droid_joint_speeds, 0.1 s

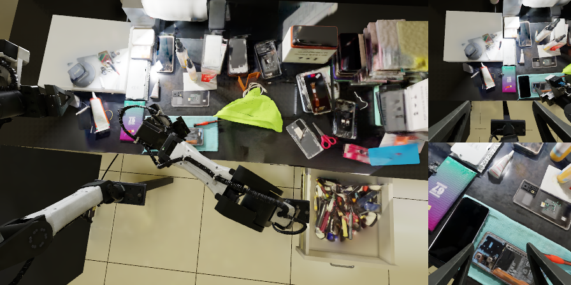R joints 65 123 88 -27 20 26, 268 126 59, 50 26 -83, 54 -84 6, 81. L joints 13 76 98 -84 6 11, 272 357 324, 49 1 -87, 1 -100 0, 94. Camera 134 -83 759, 13 6 -99, 9 -99 -4

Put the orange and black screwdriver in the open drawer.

[-0.30, -0.20, -0.19, -0.12, -0.60, -0.76, 0.58, 0.00, 0.00, 0.00, 0.00, 0.00, 0.00, 0.00]
